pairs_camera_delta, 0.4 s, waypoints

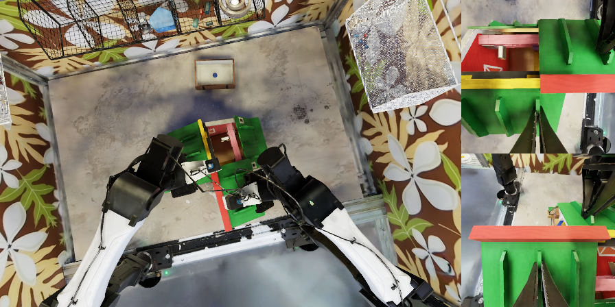R 19 113 635, -70 23 68, -26 -96 5, 5. L -96 51 638, 40 -5 91, 27 96 -7, 5. Camera 867, 0 -8 -100

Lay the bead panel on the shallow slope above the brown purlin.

R: position x=-2 y=-8 z=+1 rotation rx=-0.6 ry=-0.2 rz=-0.8 grip=-5 | L: position x=+0 y=+0 z=+0 rotation rx=+0.0 ry=+0.1 rz=-0.1 grip=-5
